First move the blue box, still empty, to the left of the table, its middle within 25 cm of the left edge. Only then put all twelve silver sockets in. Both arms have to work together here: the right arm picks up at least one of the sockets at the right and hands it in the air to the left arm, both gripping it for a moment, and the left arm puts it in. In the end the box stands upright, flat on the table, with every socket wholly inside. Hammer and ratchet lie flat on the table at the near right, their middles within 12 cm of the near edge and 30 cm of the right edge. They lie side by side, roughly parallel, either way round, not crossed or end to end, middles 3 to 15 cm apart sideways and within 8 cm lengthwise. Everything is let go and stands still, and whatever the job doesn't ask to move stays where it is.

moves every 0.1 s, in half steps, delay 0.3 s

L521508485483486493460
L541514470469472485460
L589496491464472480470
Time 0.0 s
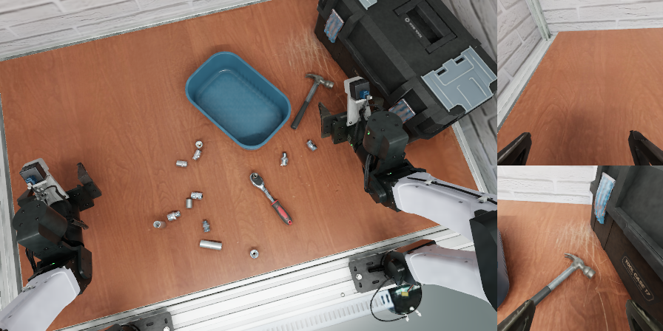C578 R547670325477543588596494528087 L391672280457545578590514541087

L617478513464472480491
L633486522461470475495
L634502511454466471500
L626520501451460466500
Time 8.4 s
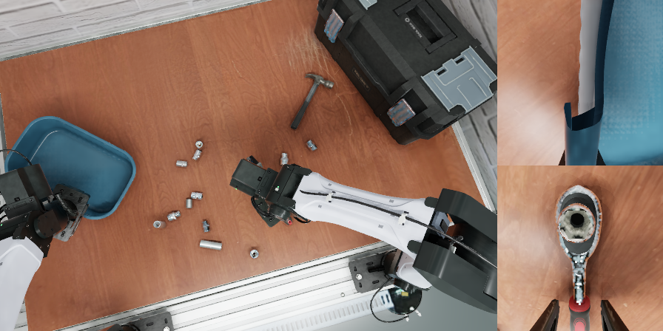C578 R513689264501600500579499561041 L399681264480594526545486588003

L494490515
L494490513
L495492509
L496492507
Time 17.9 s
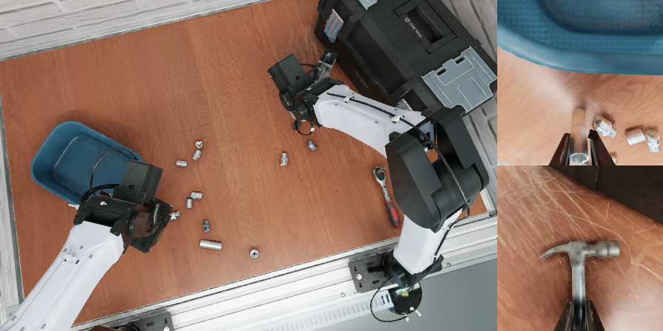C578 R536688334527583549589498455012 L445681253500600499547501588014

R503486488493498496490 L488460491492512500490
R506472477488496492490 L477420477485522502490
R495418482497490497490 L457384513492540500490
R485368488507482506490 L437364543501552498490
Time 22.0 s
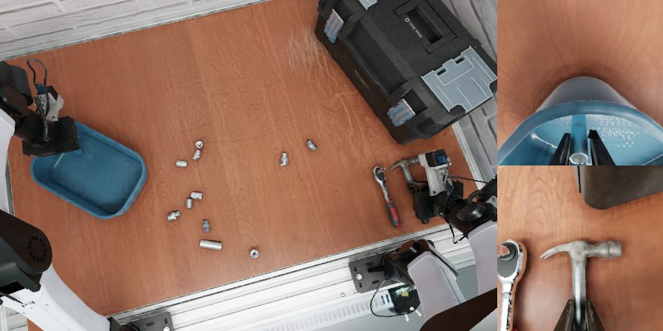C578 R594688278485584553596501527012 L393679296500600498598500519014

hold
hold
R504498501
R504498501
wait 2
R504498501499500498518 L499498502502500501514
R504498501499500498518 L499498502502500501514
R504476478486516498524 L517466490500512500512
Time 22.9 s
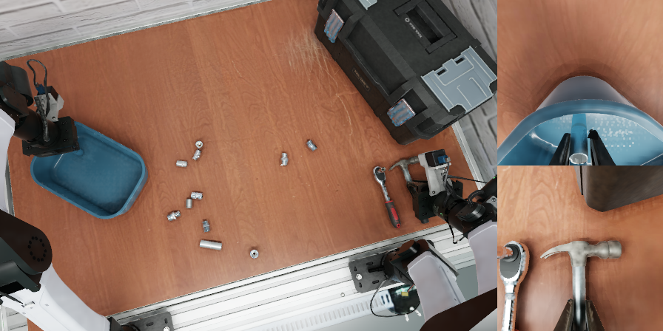C578 R594688278484583553596501527012 L393679296500600498598500519014

R506454456473530499510 L533436478500524500500
R457440484471520492506 L569412461504546501514
R401448513467504491500 L599392450509562505514
R357482523455486492500 L627414431510578503508
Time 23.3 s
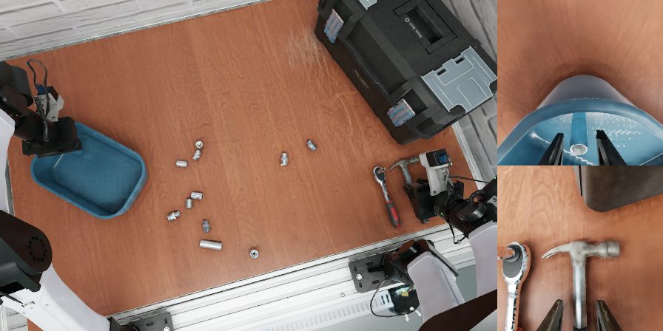C578 R594686278486584553597501525035 L393679295501600497598500518027

R367502524446492485500 L635448423508586502500
R388514532443498474500 L628490417501588502500
R395510544449498467500 L623510421502588501500
R395506565462496465500 L621514435508590502500
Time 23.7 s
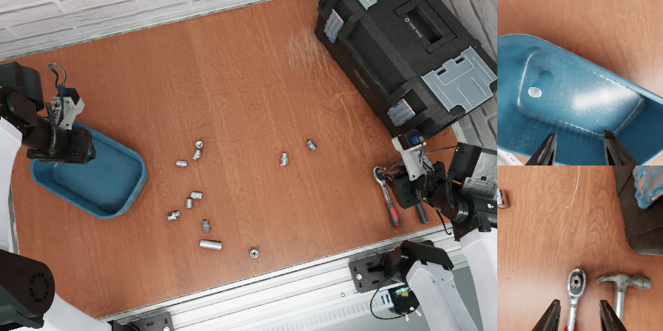C578 R570675283480591537590502544038 L411665285500600499599500483041

R387502579473492468500 L621510442514588502500
R403522569481494472500 L622520448518586501500
R424540552485494473500 L621534450519584499500
R465550524486498475500 L595560455513570499500
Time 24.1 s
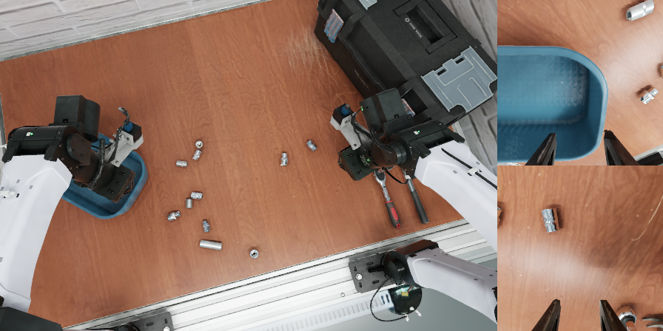C578 R546677294488599510584505553038 L432668270500600496581498442041

R489552509489498478500 L572576464509558498500
R508544500493500481500 L539574479508540500500
R513536499498500483500 L521564491507528498500
R512526501502500486500 L512550501506518500500
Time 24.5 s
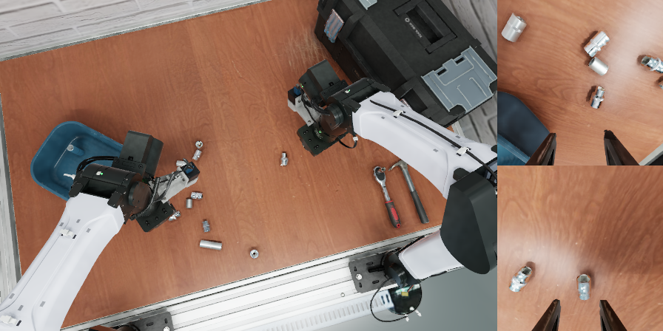C578 R534683302493600502582505557038 L448675261499600498555499417041

R512522501502500486500 L508544502504514499500
R515518500501500488500 L507534498504510501500
R517516498502500486500 L504528495502508501500
R517514498502500486500 L502520494
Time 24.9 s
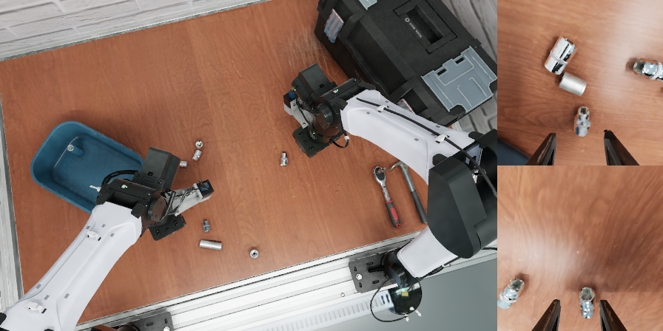C578 R533687301495600499582505557038 L451685258499600498544499410041

R518512496502500486500 L500514494
R518512496499500487500 L500512492
R518512495499500487500 L500510492
R516512494499500489500 L501510490
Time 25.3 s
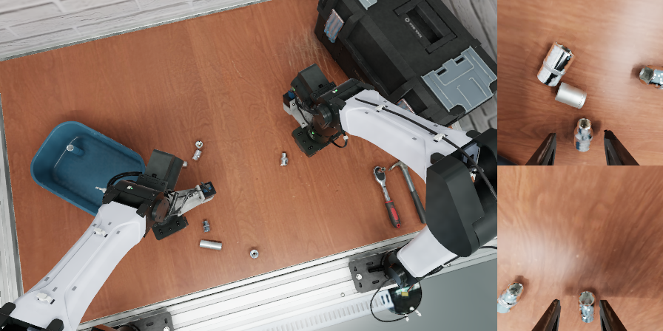C578 R533688302495600500582504557038 L452687258500600499542500409041

R514508495498500491500 L499510489
R510504494500500494500 L500508492
R506504493 L501504498
R504502493
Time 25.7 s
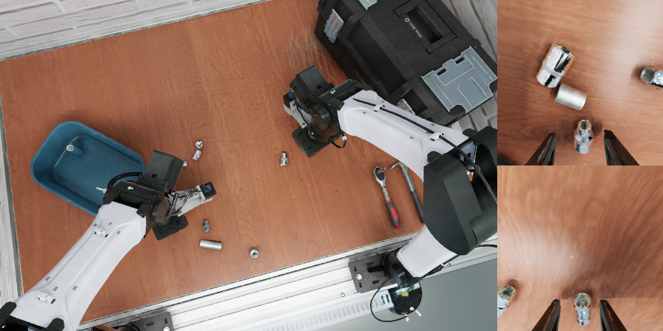C578 R534689302499600500582501557038 L452687258500600499542500409041

R502502494
hold
hold
hold
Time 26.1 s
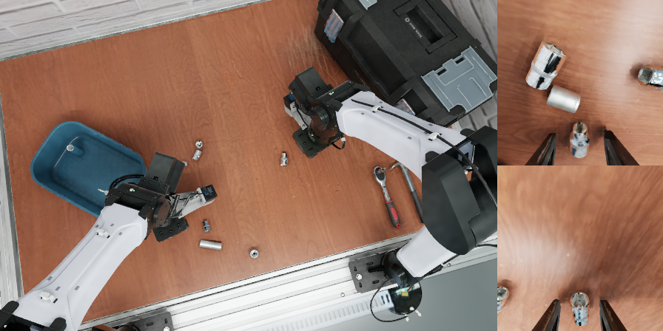C578 R535689301501600500582499557038 L452688258499600499541500409041

R500498500499500502466 L499500498500500500465
R500498500499500502466 L499500498500500500465
R500498500499500502483 L501500498500500500482
R500498500499500502490 L500498500500498500491
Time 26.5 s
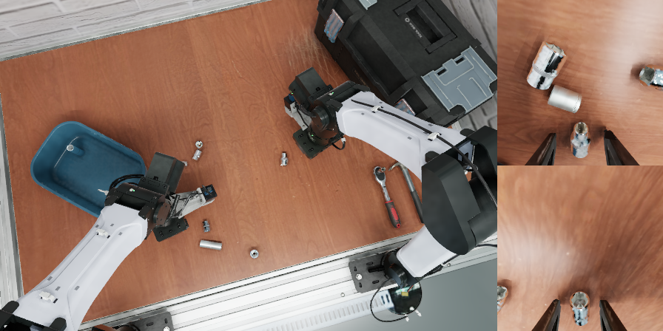C578 R535690301501600500582499557021 L452688258499600499541500409024

R500498500500500500490 L500498500500498500491
R500498500500500500490 L500498500500498500491
R487464480487502511490 L489462487492502500490
R471430461473506522490 L478424473483504502490
R429396462467510545490 L464378505493502494490
R389370474470512564490 L453344545508498486490
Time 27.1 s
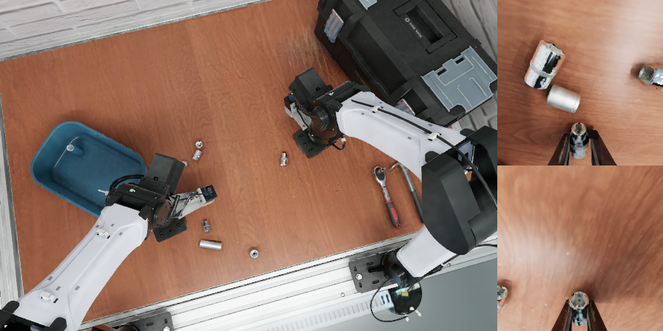C578 R535689300501600498582500557015 L451688257499600499540499408015

R362376473468516578490 L417368583519490482490
R352392464464516586490 L392404601522486481490
R351410460459516588490 L380486590515484483490
R346414464460516593490 L382546582510486486490
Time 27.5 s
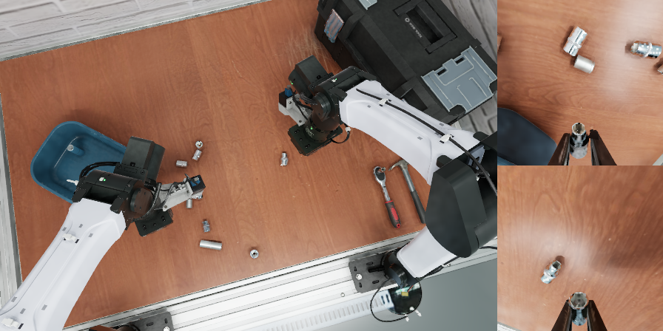C578 R523676297478596484582527551015 L444669265502600503543502410015

R343416466460518595490 L420596551501492488490
R348420463456518594490 L451610536501496488490
R354420458459514588490 L482588522501502490490
R355414461468512589490 L492564514502502492490
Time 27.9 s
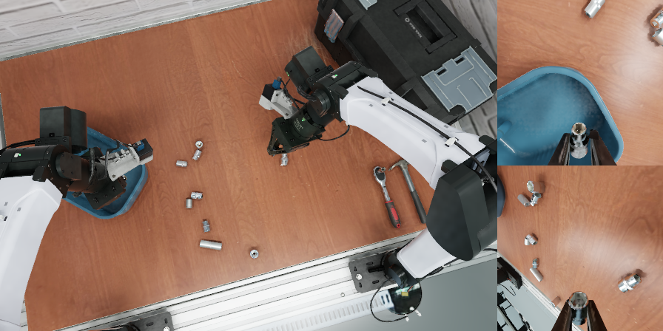C578 R504668291442576471569564533015 L422672276506600507556503417015

R355410454479506585490 L497530518506502493490
R357404453487504586490 L498512516506500493490
R374410460495500571490 L499504512505500495490
R389428458497496557490 L500504508504500495490
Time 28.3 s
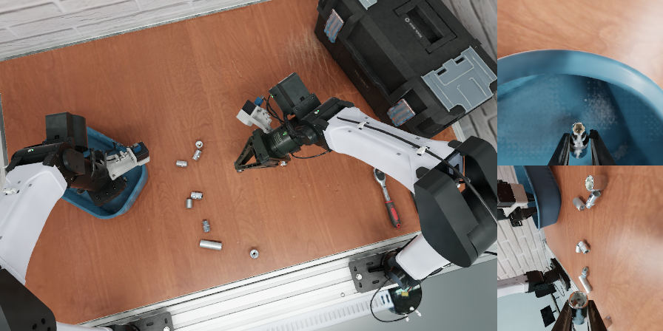C578 R488668281422551464551586511015 L420684276508600504555499416015

R421448470499494543490 L500504506502500494490
R454458487502496530490 L501504504
R479456507506500522490 L501504502
R489460509507500519490 L501502504
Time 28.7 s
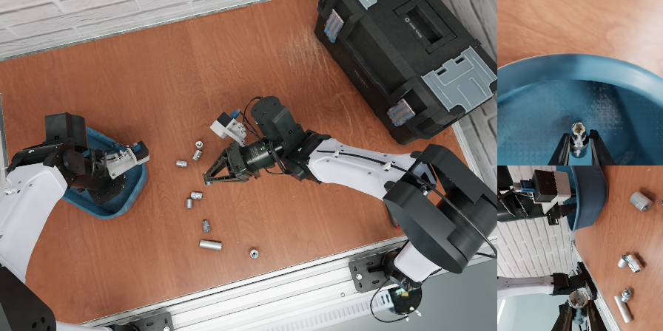C578 R470663272412527462528596503015 L420684278509599506555501416015

R492468506508498515490 L501498504
R495474505508498515490 L501498504
R495478505507498512490 L499498504
R496482505506498510490 L499498504
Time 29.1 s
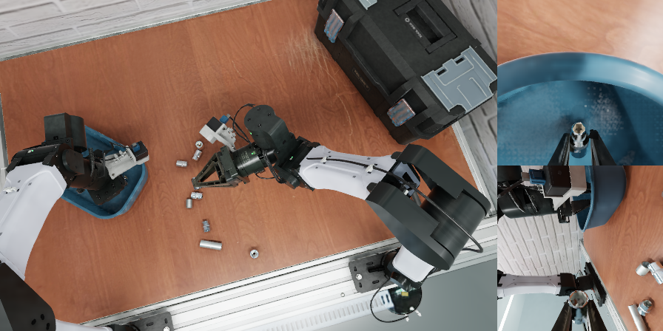C578 R468661272410523462524597502015 L420685278511599506555499416015

R497490503505500505490 L499498504
R499496502 L499496504
L499496504
L499496504
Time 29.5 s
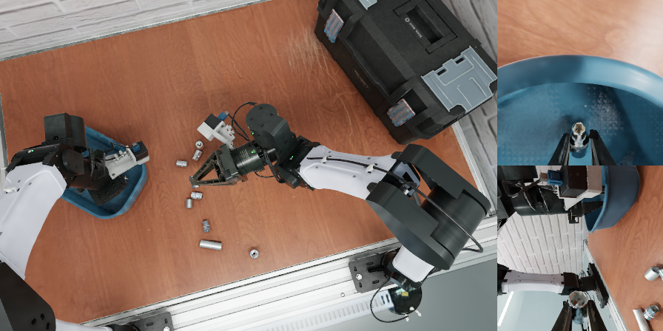C578 R467658273409519462519598505015 L420685278511599506555499416015

hold
hold
hold
hold
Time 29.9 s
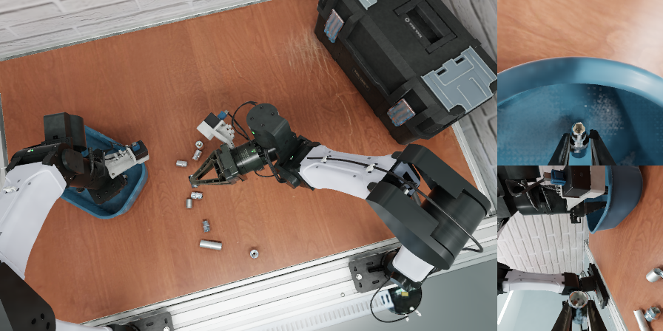C578 R467658273409519462518598506015 L420685278511599506555499416015

L500500500500500500514
L500500500500500500514
L518462488496502493511
L535426476492506485500
L548376484506508471525
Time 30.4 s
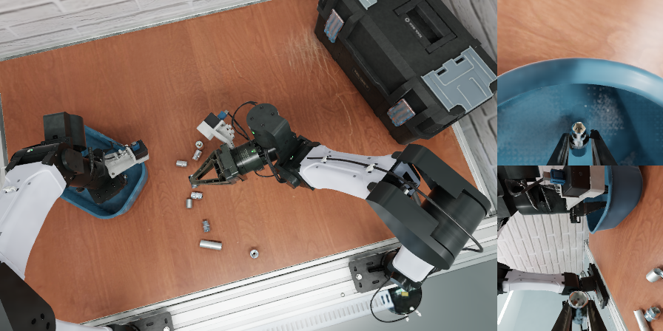C578 R467658273409519462518598506015 L420685278511599507555499416022

L552338491522510458525
L572326495537510446514
L586332496546512438500
L614372483545514433500
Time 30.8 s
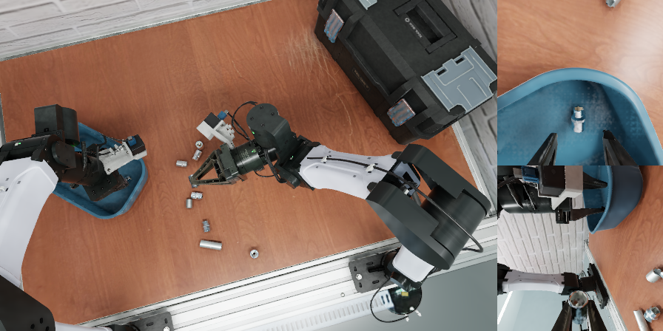C578 R467658273409519462518598506015 L423675279518598507553496415045

L634402478544516429500
L651444471539516432500
L661468471534518435500
L647496484527516447500
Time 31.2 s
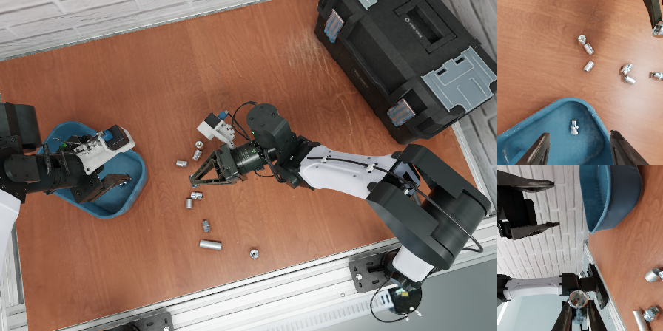C578 R467658273409519462518598506015 L436651279547583530549503413052

L626516495520512458500
L591520508514506473500
L569518514511502482500
L547506519511500489500
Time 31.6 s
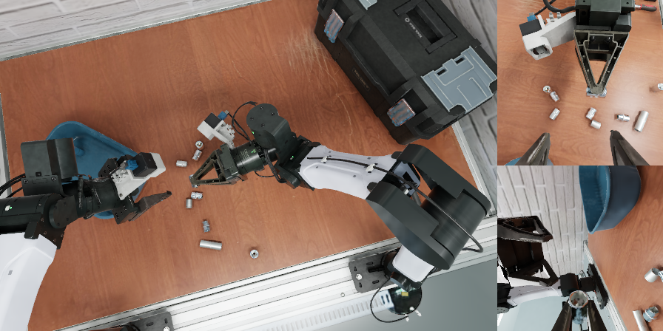C578 R467658273409519462518598506015 L459653272569565530541499409052

L533510515506500491500
L525514507502500494500
L520514501
L515510498
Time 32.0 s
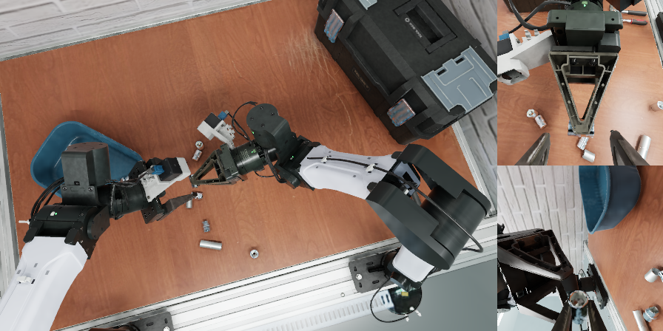C578 R467658273409519462518598506015 L467656273573560531540500408052

L509508496
L507508498
L505510495
L505510495
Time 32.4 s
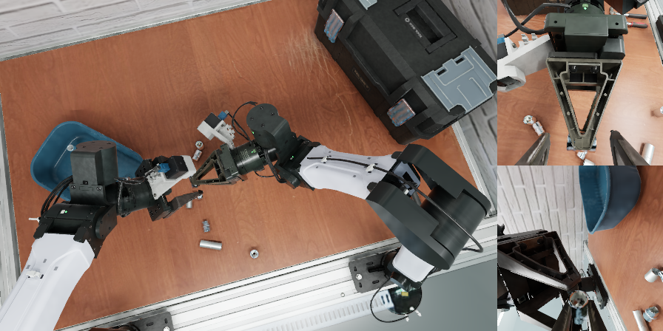C578 R467658273409519462518598506015 L469656274574559532540499408052

L506510493
L505506495
L502502499
hold
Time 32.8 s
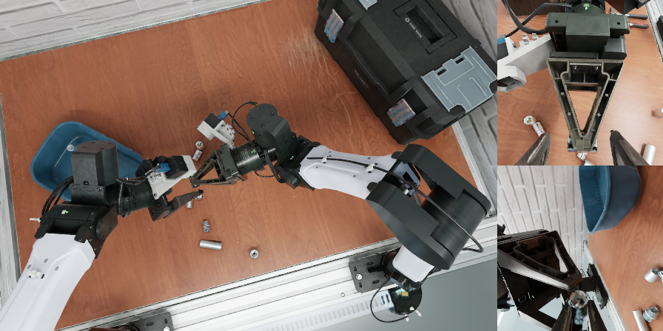C578 R467658273409519462518598506015 L469657274574559531540499408052

hold
hold
hold
L501500498500500500462
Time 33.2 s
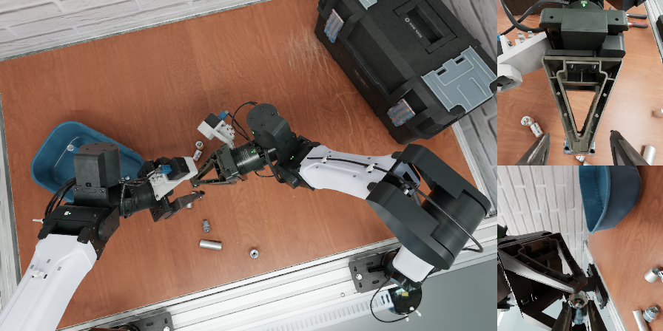C578 R467658273409519462518598506015 L469658274574559532540499408052

L501500498500500500462
L501498498500500500479
L499498502500500500489
L499498502500500500489
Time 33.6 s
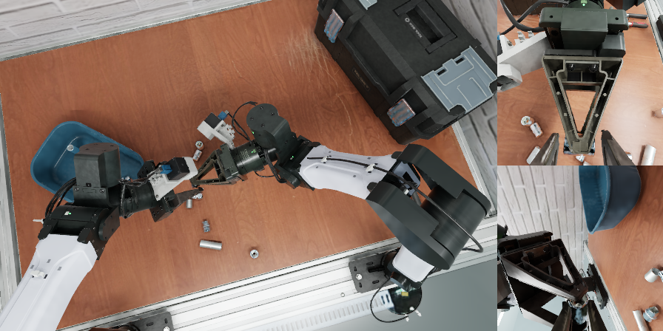C578 R468658273409519463519598505015 L470658273575559531539499408026

L499498502500500500489
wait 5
R498498499500500500526 L500498500
R500498500500500500526 L500496500
R498498499500500500518 L499496502500500500490
L499496502500500500490
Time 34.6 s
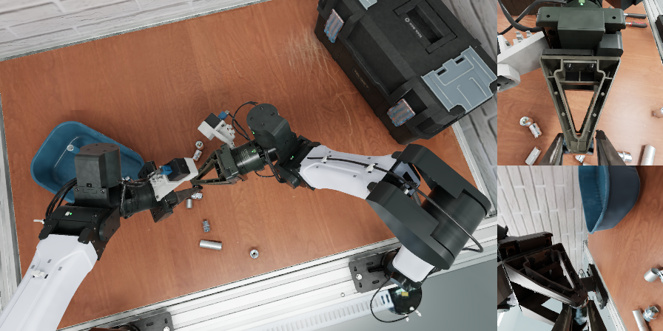C578 R468658273409519463519598505022 L470658273575559531539499408025

R541526515508506479500 L466494478494504509490
R585552531513512458500 L432494454487506517490
R628562539517520428500 L385494475485502531490
R652572541515528405500 L356494496485496539490
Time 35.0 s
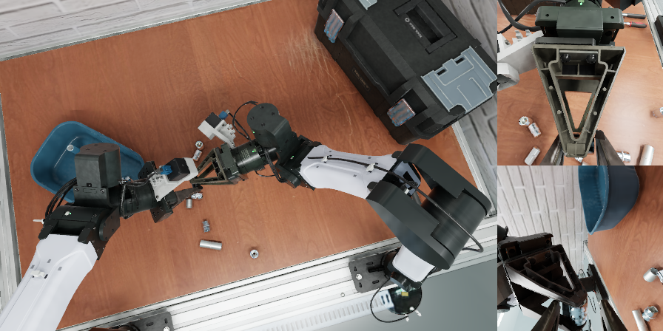C578 R468659273410521463520598506039 L469658273575559530539498408025

R652576529515528392500 L347512523483496549490
R649576524514528386500 L347544531475494553490
R644578518511528383500 L358580526468494556490
R646578521509532382500 L364596521468494558490
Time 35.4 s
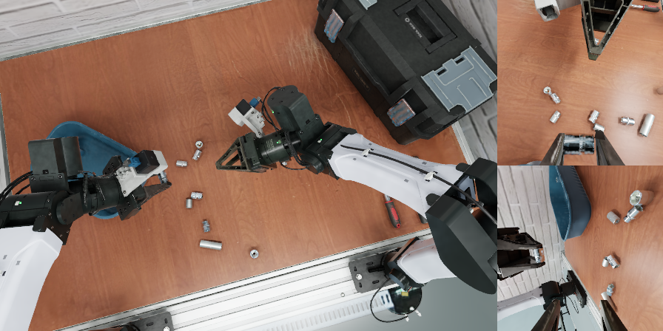C578 R486662284417552482551585512039 L448653277562571533545502411025

R635578522505532389500 L380612513469494554490
R622576523504530395500 L390620509472496548490
R599586517498526408500 L411616501475498537490
R586594511493524417500 L425606502481498530490
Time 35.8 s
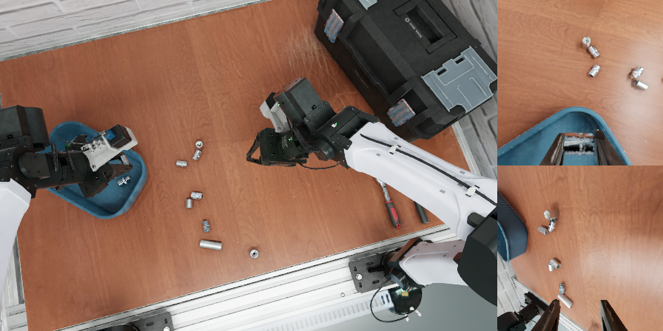C578 R501668289446584497584554508039 L429663285543586527550502413025

R568590500491518435500 L443576503488500520490
R552576498493514450500 L458554503494500515490
R535558495493510465500 L473530501497502510490
R524546494495508474500 L482516499498502506490
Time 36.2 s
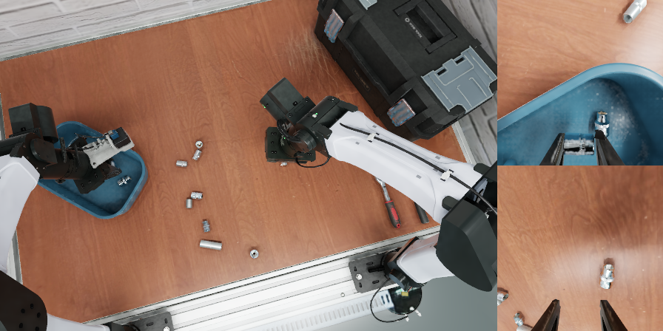C578 R513678293481598502598519499039 L418680285528595515552498415025

R519536491495506480500 L488512497
R517532490495504482500 L491510495
R515528490494502484500 L493512494
R516526488493502486500 L493510494
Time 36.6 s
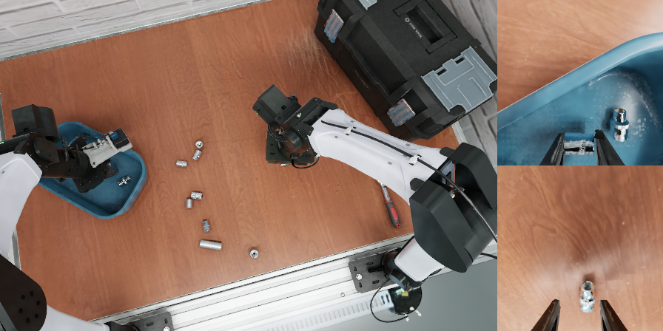C578 R516686293494600502600506495039 L414684286524596515553499415024

R516522488493502486500 L495510495
R516520488493502488500 L495506495
R516520486493502488500 L499502496
R516520486493502488500 L501500498
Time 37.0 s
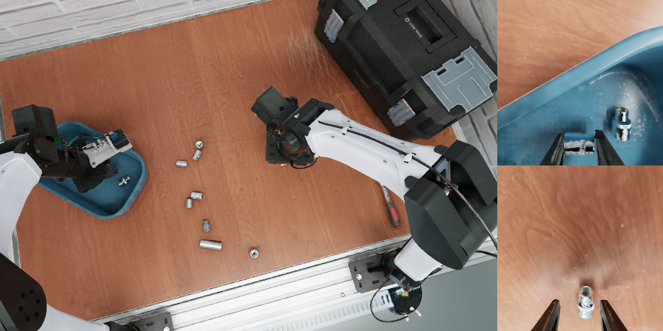C578 R517687294496600502600504495039 L413685286524596514552499415024

R514518487493502488500
R511512489494502490500
R508504494495502495500
hold
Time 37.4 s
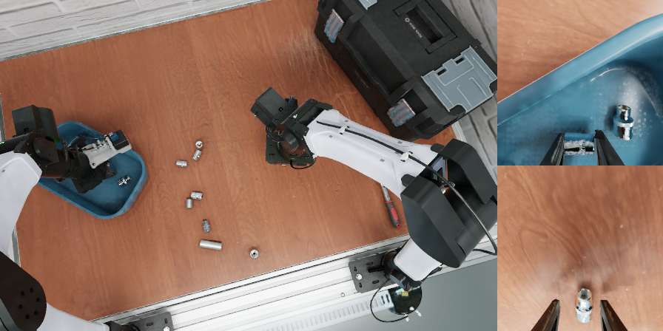C578 R517688293498600501600502494039 L413686286523596513552499414024

R499496502
hold
hold
hold
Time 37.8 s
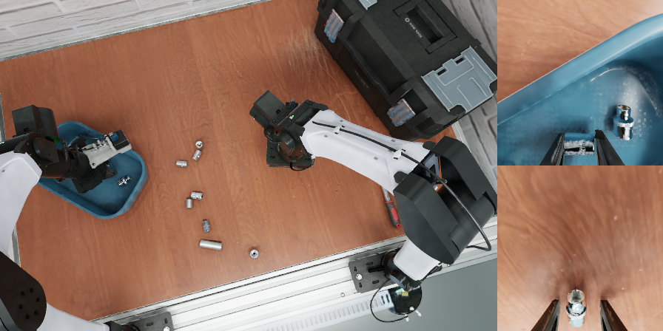C578 R519689292501600499600499494039 L413686286523596513552499414024

L501500498500500500514
L501500498500500500514
L509466488492490500511
L517434476483480502500
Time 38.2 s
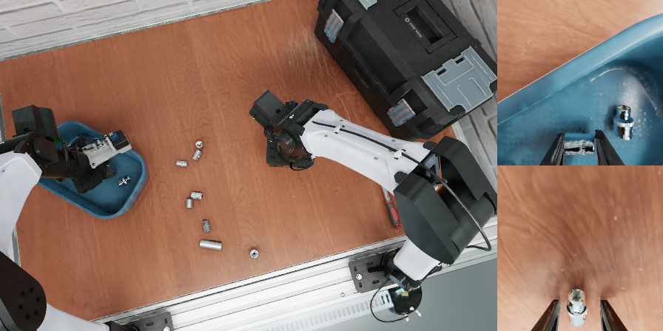C578 R519689292501600499600498494039 L413686286523596513552499414026

L543396493485466508500
L571368513492456514500
L613386518491450518500
L635420514487442519500
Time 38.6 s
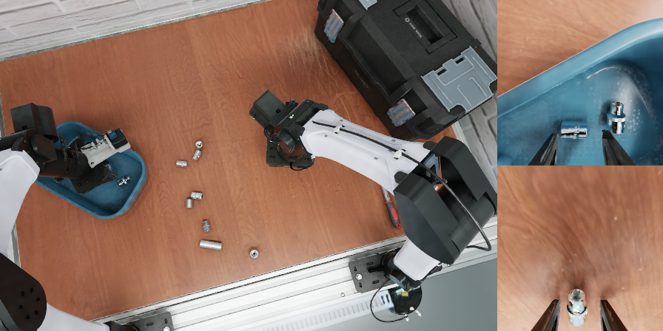C578 R519689292501600499600498494039 L414682284522597510556495417037

L647466509480436519500
L646492513480434519500
L637530529483438516500
L631558536486444515500
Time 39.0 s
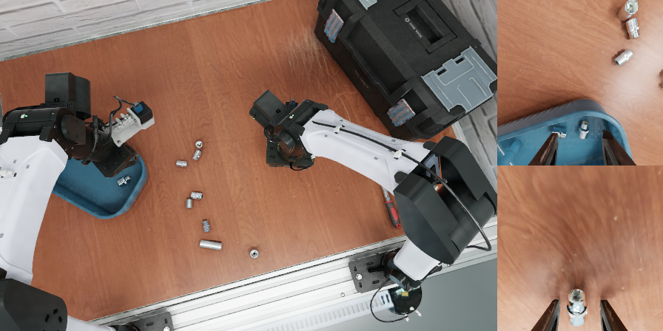C578 R519689292501600499600498494039 L434666290513599510569499427037

L591582525488454513500
L556592515491464510500
L518580503494472509500
L500566508498480506500
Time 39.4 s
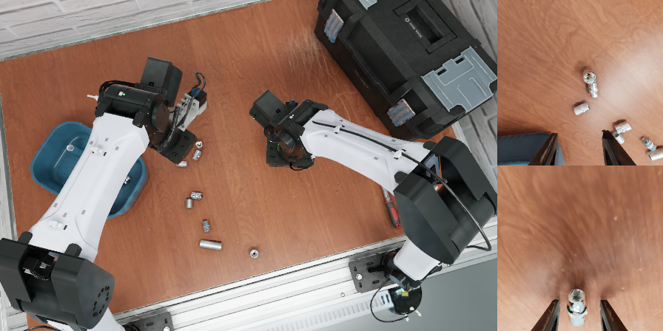C578 R519689292501600499600498494039 L463673295504600503583498445037

L493552504501488504500
L494546500501492504500
L494536500501494504500
L494532500501496504500
